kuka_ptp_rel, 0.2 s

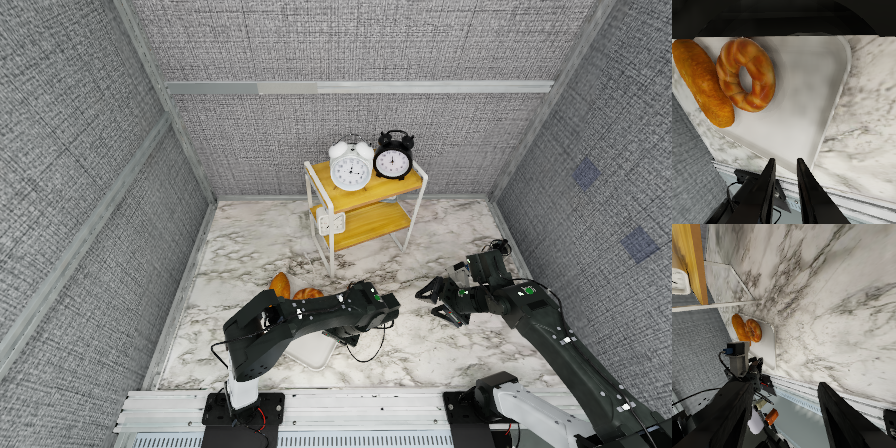R joints 15 56 50 -54 -30 50, 204 -162 176, 28 59 -76, -34 -68 -65, 66. L joints -63 107 77 -77 -20 -45, 173 88 77, 19 40 -90, -32 -84 -44, 23. Camera -120 72 880, 64 0 -77, -1 -100 0

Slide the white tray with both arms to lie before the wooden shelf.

R: PTP_REL {A1 8.75, A2 2.63, A3 -4.48, A4 10.11, A5 2.93, A6 5.18}
R: GRIP(48.0)
L: PTP_REL {A1 13.94, A2 -5.73, A3 -3.25, A4 0.52, A5 8.99, A6 11.76}
L: GRIP(24.2)
